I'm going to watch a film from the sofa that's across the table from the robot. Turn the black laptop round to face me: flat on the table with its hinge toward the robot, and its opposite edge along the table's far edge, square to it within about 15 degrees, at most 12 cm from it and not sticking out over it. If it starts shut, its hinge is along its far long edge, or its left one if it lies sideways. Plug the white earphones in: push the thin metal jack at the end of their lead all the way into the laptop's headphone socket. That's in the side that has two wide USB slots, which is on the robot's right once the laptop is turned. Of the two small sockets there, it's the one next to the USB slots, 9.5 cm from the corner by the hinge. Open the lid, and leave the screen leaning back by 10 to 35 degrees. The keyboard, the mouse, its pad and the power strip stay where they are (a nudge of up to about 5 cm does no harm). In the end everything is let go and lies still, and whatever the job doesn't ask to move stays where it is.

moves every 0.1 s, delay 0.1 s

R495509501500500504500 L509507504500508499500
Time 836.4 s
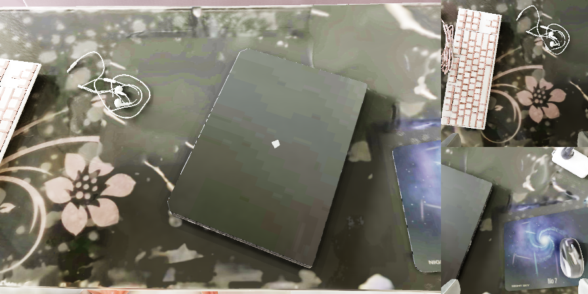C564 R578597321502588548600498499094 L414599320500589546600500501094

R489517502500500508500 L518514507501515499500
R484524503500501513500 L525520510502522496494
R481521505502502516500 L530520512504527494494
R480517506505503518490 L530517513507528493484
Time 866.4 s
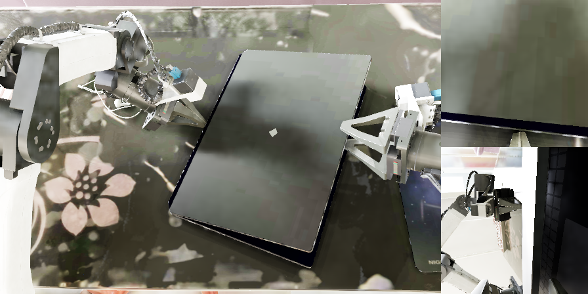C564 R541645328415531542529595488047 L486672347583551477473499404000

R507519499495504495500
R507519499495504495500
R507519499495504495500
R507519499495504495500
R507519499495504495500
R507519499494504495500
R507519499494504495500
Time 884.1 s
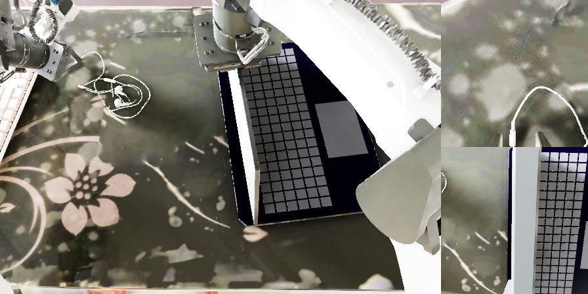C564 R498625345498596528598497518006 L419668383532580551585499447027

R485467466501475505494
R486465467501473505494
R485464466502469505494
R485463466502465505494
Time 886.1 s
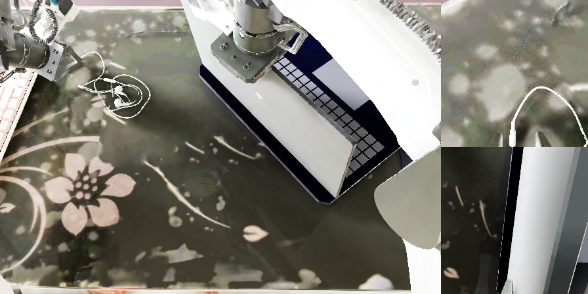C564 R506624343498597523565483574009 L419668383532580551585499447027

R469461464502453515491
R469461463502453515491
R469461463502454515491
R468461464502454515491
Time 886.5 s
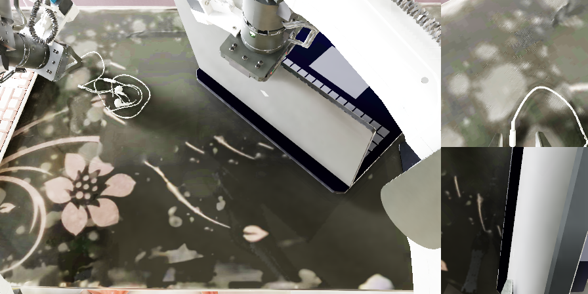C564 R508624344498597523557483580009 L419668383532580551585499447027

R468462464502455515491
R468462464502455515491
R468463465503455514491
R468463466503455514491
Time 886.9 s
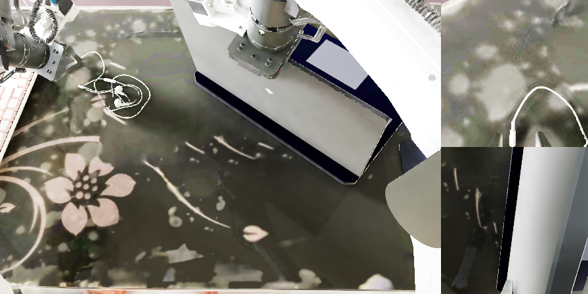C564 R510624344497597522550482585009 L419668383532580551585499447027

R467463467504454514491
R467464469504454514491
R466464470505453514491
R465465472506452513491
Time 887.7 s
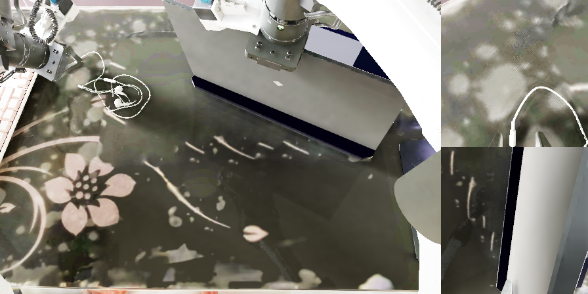C564 R513624347495597523530480593009 L419668383532580551585499447027

R459466480509450512491
R458467482510450512491
R457467484510449512491
R456468486511449511491
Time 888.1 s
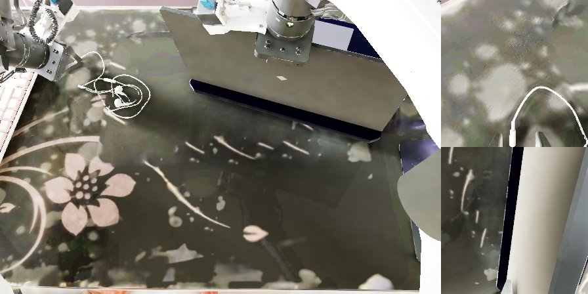C564 R515624349494597524517478596009 L419668383532580551585499447027

R456470483509454512491
R456472481507460513491
R459478477503467514491
R462484475501472515491
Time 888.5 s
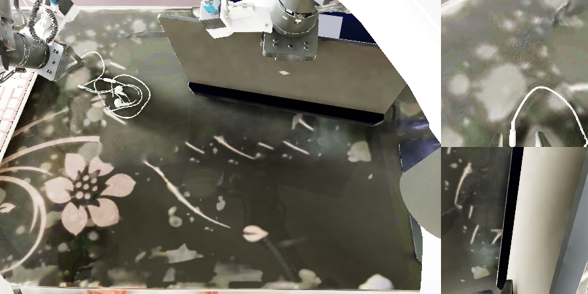C564 R515624350493597524508476597009 L419668383532580551585499447027

R465489474499475515491
R466492474497477515491
R466493473496479514491
R466494473495480513491
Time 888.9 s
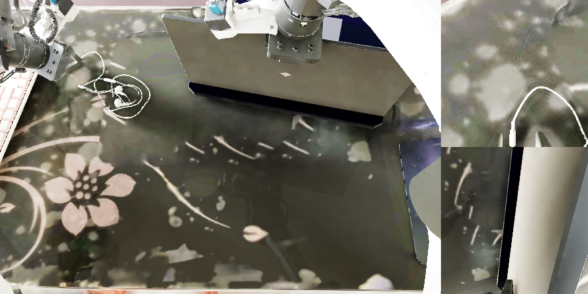C564 R517625350491597524510477597009 L419668383532580551585499447027

R466495472495480513491
R466496471494481513491
R466498471494482513492
R466499470493482513492
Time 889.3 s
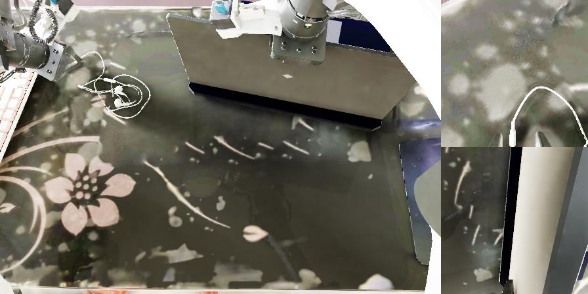C564 R518626350491597524513477597008 L419668383532580551585499447027

R466499471493482513492
R466499471493482512492
R466499471492482512492
R466499471492482512492
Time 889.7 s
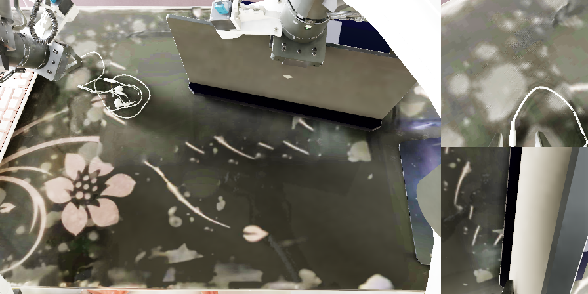C564 R518626350491597524513477596008 L419668383532580551585499447027

R466499471492482512492
R466499471492482512492
R466499471492482512492
R467499472492482512492
R467498473493482512492
R468498475493483513492
R468498475492483512492
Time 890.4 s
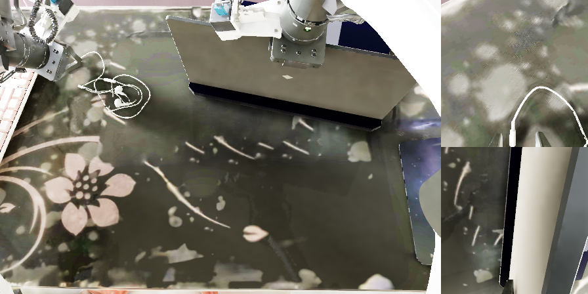C564 R518626350491596525513476596008 L419668383532580551585499447027

R468498476492483513492
R468498476492483513492
R468498476492483513492
R468498476492483513492
R468498476492483513492
R468498476492483513492
R468498476492483513492
R468498476492483513492
R500500500500500500492
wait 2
R498500498
R499495493499492499492
R500490488499485497492
R501486485500479495492
R502481481500473494492
R503478478500468493492
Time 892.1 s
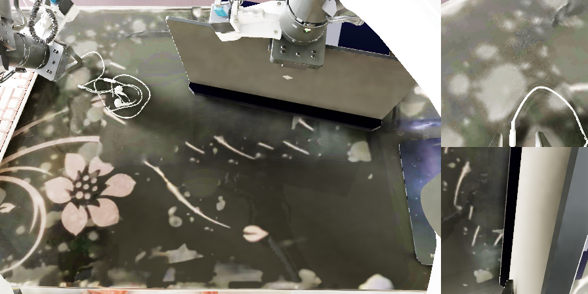C564 R518626349491596526513476596008 L419668383532580551585499447027

R504475475500464492492
R504473473499462492491
R504471470499462492491
R503470468499463493491
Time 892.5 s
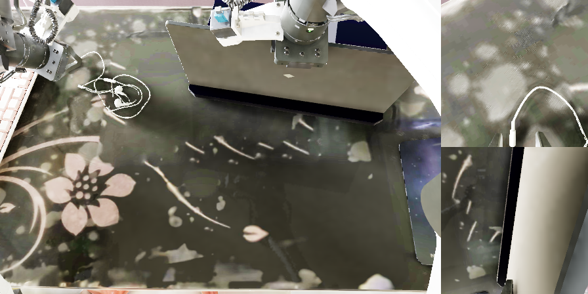C564 R518625350492596526501474597009 L419668383532580551585499447027

R503470466498465493491
R503469465497466494491
R503469463497466494491
R503469462496467494491
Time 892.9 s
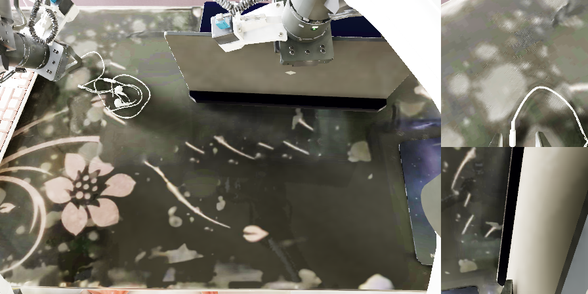C564 R519624350493596527492473596010 L419668383532580551585499447027

R502469462496469495491
R502469462496470495491
R502470462496472496491
R503475463496477498491
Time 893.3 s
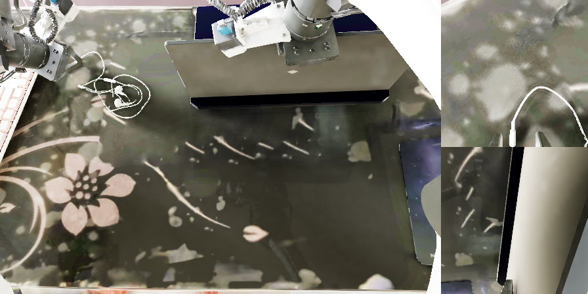C564 R519623349493596526483473595010 L419668383532580551585499447027

R504479463496482499491
R506487463495489501491
R508495463495496503491
R509502464494503504491
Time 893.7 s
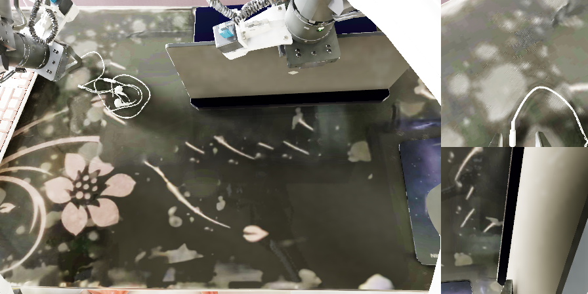C564 R520624348492596528484471594009 L419668383532580551585499447027

R511509465492511506491
R509510468491512506491
R507509471492512506492
R506506479493509505493
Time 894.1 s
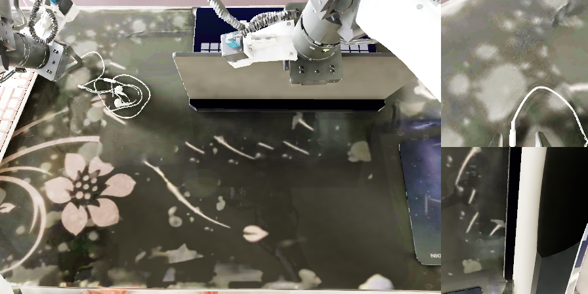C564 R521627345491595531496468595007 L419668383532580551585499447027

R506502486494507505493
R505499492495506504517
R505497496497505504517
R505497496497505504540
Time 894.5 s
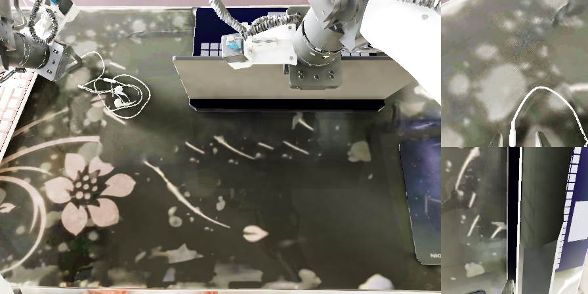C564 R520628343489595530496469595021 L419668383532580551585499447027

R510496502499508503530
R513495503499510503517
R513495504500510502500
R514495504500510502500
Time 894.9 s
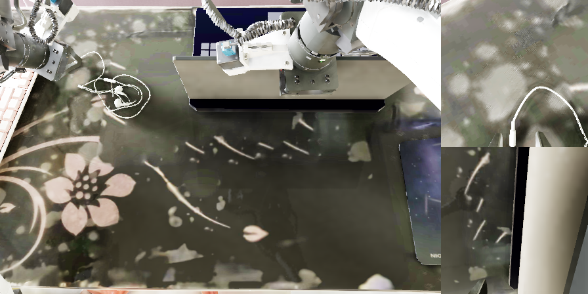C564 R519628342488595530495470595051 L419668383532580551585499447027

R514495504500510502500
R514494504500510502500
R514486503500510502505
R515479502500510502505
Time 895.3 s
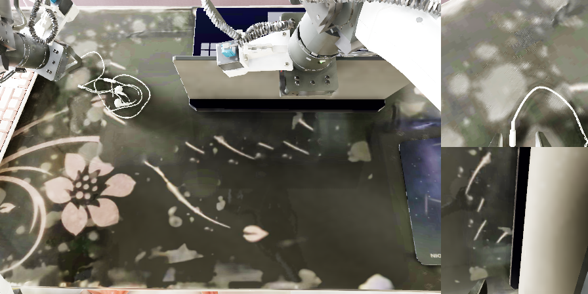C564 R519628342488595529494470595052 L419668383532580551585499447027

R515464500500510503500
R515450500501510503500
R515453500501510503500
R521460491499515504500
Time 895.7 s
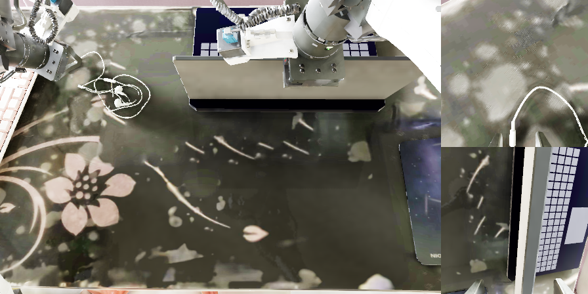C564 R519616342486593533495466594055 L419668383532580551585499447027

R527469483496519505500
R528470482496522507500
R533465478498527511494
R536462474501531514494
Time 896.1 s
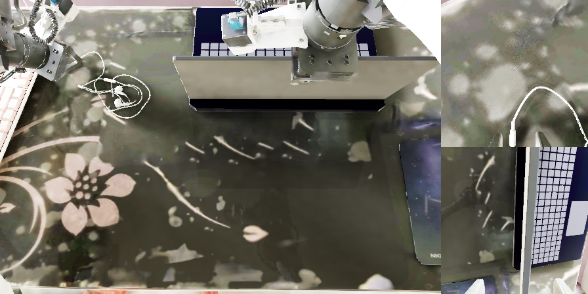C564 R522611336486595529501471596053 L419668383532580551585499447027

R541467470500534516490
R542477469498536517493
R540489471496536517490
R537496474495536517493
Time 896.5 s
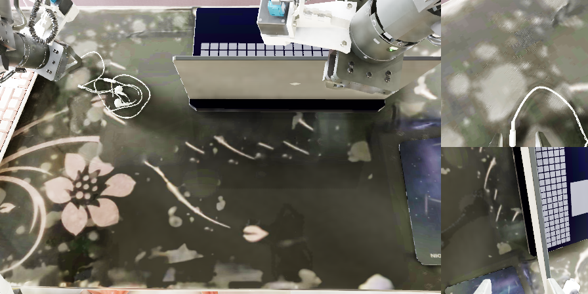C564 R531604325481593533525472593041 L419668383532580551585499447027

R535499477496535518492
R533498481497535518495
R531498485498535519500
R529499489499535519500
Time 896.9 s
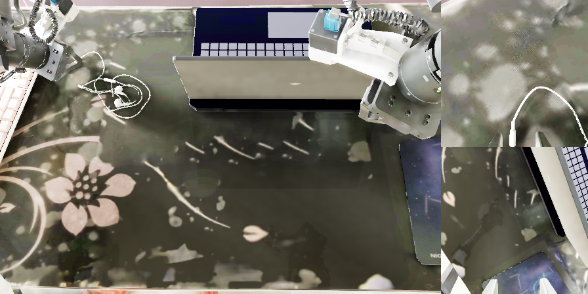C564 R540607315478593530549483586033 L419668383532580551585499447027

R528502492499535519500 L498505499498501501500
R526502494499533518500 L496509498496501502500
R519498500501527515500 L497509498496501502500
R515499503502523512500 L496512498495501503500
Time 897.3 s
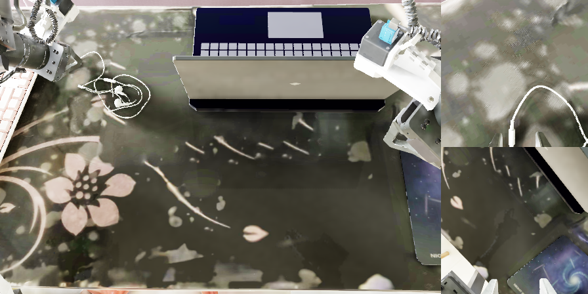C564 R548611309474592531568495573033 L419668383532580550585499447027

R513501505503520510500 L495515499495502504500
R515503506502519508500 L494517498494502504500
R514500507503517507500 L495519498494502504500
R511498509504515506500 L495523496494501503500
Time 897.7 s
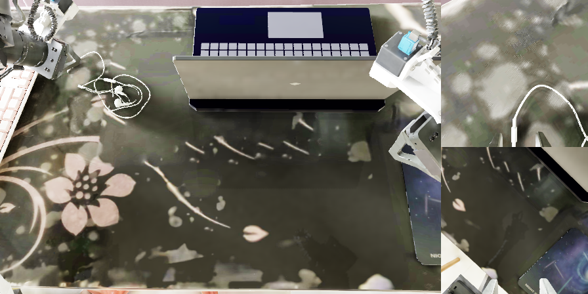C564 R549615308473591530574499568033 L418667383531581549584500446027

R509498510505514505500 L496526495493501503500
R509498510505513505500 L497526496494501502500
R509497511505513504500 L497525496494501502500
R509496511505513504500 L497525497494501502500
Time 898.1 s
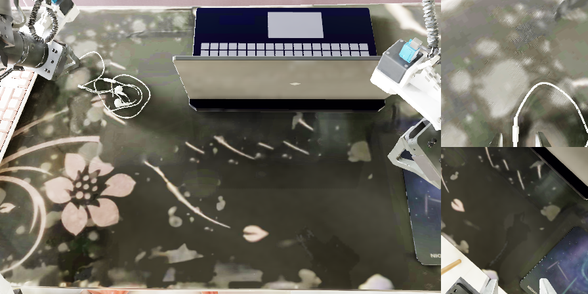C564 R549618307472591531574500567033 L418669383531582548584500446027

R509495511505513504500 L497526497495501502500
R509493510504513504500 L497524497495501502500
R509491510504513504500 L497522498496500502500
R509490510504513504500 L497520498496500502500
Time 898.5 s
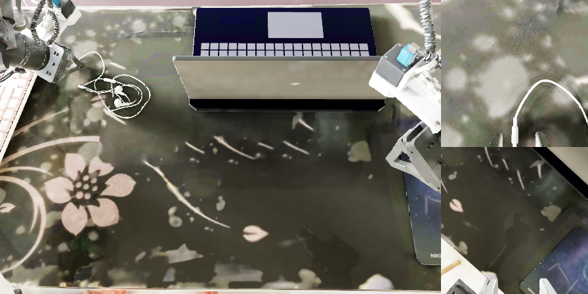C564 R549619307472591531574500567033 L418670382530583547584500446027

R509490510504513504500 L497520498496500502500
R509490510504513504500 L498520498496501501500
R507491509504511504500 L498520498496501501500
R504492506503508503500 L498520498496501501500
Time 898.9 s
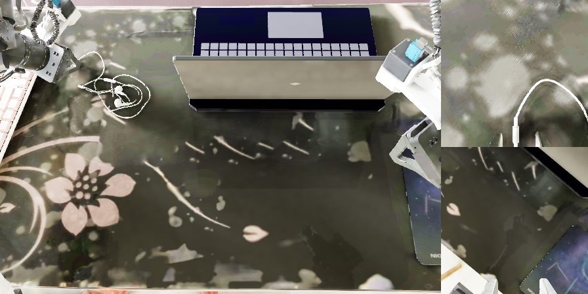C564 R551618309473590534579500562033 L418670382530583547584500446027

R502494504502505502500 L498520498496501501500
R501496503501503501500 L498520498496501501500
R501496503501503501500 L498520498496501501500
R501496503 L498516499497500501500
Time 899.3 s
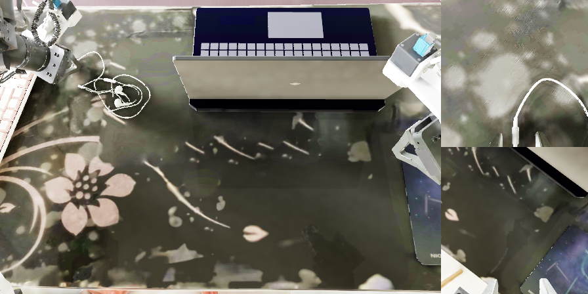C564 R551617309473589536580500560033 L418672382530583546584500446027

R501496503 L498512498
R501496502 L499512496497500501500
R501496502 L499512496497500501500
R501496502 L498512496497499501500
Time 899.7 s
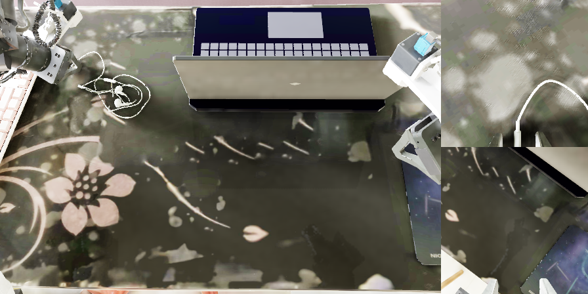C564 R551617309473589536580501559033 L418672383530583546583500445027

R501496502 L499512496497499501500
R501496502 L498512496497499501500
R501496502 L498512496497499501500
R501496502 L499512496497499501500
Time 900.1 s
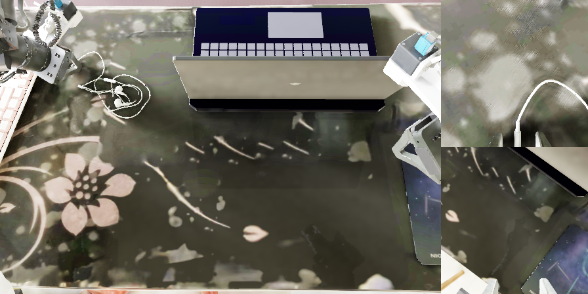C564 R551617309473589536581501559033 L418672383530583546583500445027

R501497502 L499512496497499501500
R501498501 L498512496497499501500
L498512496497499501500
L499512496497499501500
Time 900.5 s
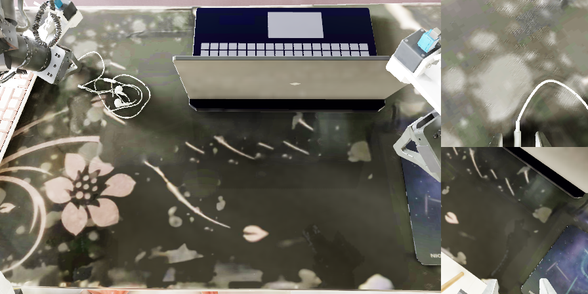C564 R552616310473589537581501558033 L418672383530583546583500445027

L499512496497499501500
L499512496497499501500
L498511496497499501494
L498510496497499501494
L499509495497499500488
L500508495496500500488
L500508495496500500490
